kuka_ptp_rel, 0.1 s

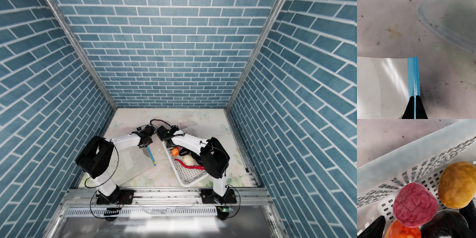R joints 48 112 86 -57 25 46, 312 -57 82, 37 -19 -91, -2 -98 20, 80. L joints -27 105 59 -27 -23 -54, 356 197 17, 41 24 -88, 51 -86 0, 3. Camera -57 -61 801, 64 -1 -77, -1 -100 1

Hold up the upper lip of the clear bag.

R: PTP_REL {A1 -0.46, A2 0.81, A3 -0.81, A4 1.76, A5 -0.08, A6 -0.54}
L: PTP_REL {A1 0.00, A2 0.05, A3 0.00, A4 0.00, A5 0.00, A6 0.00}
L: GRIP(0.0)
